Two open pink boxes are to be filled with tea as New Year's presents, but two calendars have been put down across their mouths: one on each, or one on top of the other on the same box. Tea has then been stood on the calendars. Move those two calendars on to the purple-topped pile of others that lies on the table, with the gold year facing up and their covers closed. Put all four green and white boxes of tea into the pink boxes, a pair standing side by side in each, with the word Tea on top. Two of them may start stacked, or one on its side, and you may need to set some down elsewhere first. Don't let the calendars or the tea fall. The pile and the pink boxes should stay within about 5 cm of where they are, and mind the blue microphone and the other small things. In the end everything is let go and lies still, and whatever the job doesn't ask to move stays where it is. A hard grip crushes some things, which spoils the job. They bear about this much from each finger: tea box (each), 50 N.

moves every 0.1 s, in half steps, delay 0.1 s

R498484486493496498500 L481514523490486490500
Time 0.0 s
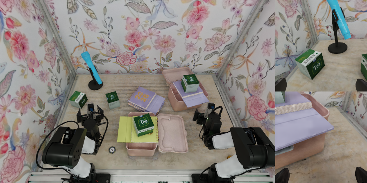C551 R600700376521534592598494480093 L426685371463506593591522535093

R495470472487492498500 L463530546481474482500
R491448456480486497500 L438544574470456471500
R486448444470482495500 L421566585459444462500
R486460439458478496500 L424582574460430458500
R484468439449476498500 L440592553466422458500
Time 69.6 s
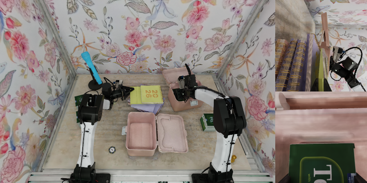C551 R568707413486582555597501523067 L491699418592504540503400503005

L499504499
L499504499
L499504499
hold
R501498499500500500514 L499502499499502501540
R501498499500500500509 L499502499499502501540
R499472499 L500500500499502501528
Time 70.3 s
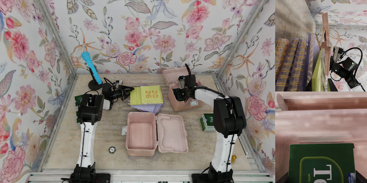C551 R568707413487582556597500522075 L491699418591504540503400505029

R497448497
R497414497
R497376503
R506342495 L480502491
R515324481 L464502482
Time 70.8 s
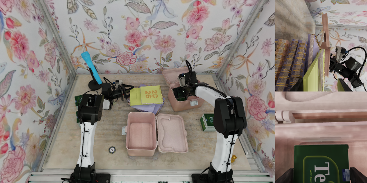C551 R568701414487583554597500522076 L491699418591505540503400504043

R542344436496502498500 L443500466500498508500
R565374400487504495500 L431492453501496516500
R589442361482508495516 L434478441507488537540
R597496343480510497516 L442448442519482556540
R596542330480512499509 L449428443529476572530
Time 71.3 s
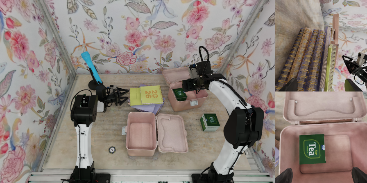C551 R578677402491583555598499518087 L481703409589517543513402512073

R591550340484512501500 L448434447530472582510
R588538354491512503500 L417462444516474587505
R583526367500510503500 L387486441499474589500
R571516386504506504500 L355494436483480590500
R561518396503504503500 L329490432475482590500
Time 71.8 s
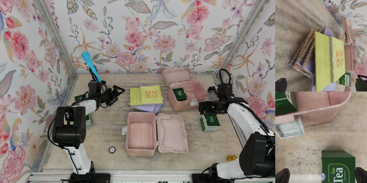C551 R600690369500590544600498503092 L468690397567549557556417506092

R538510429 L315490446472482590500
R521506450504494504500 L313496450470484588500
R502496476504492504500 L314516463472484587500
R492492488504492504500 L311526477472484587500
R487488498504492504500 L322530492476484580500
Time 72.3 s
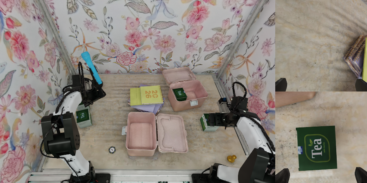C551 R610694356502590544600498499092 L435689390525582552587457524092

R487488498504494504500 L332530502479484574500
R487488498504494504500 L368518503485486558500
R489488497503494506500 L398502508493488545500
R489490497503496506500 L435488512500492530500
R493494496 L456484514505494520500
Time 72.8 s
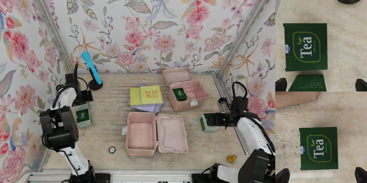C551 R609693356500589545600499501092 L411695388492591540594494533092

R496498496 L470484515507496513500
L474484516507496510500
L477484516507494507500
L478484518508494506500
L483486516507494504500
